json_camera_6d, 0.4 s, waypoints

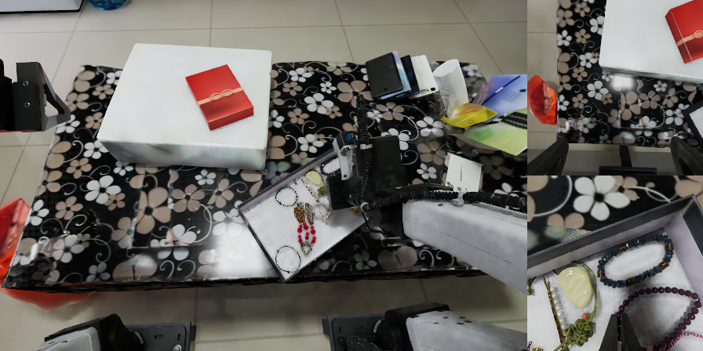R 167 20 602, -12 -9 99, 98 -17 11, 4. L -292 -73 316, -5 0 100, 100 -7 5, 94. Camera 566, 2 -46 -89
{"right": {"position": [0.167, 0.020, 0.602], "rotation": [-0.158, -0.981, -0.113, 0.980, -0.170, 0.106], "gripper": 0.004}, "left": {"position": [-0.292, -0.073, 0.316], "rotation": [-0.066, -0.998, 0.001, 0.997, -0.066, 0.045], "gripper": 0.094}}

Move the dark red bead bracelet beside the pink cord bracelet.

{"right": {"position": [0.166, 0.022, 0.606], "rotation": [-0.160, -0.980, -0.118, 0.979, -0.173, 0.110], "gripper": 0.000}, "left": {"position": [-0.292, -0.073, 0.316], "rotation": [-0.066, -0.998, 0.001, 0.997, -0.066, 0.045], "gripper": 0.094}}
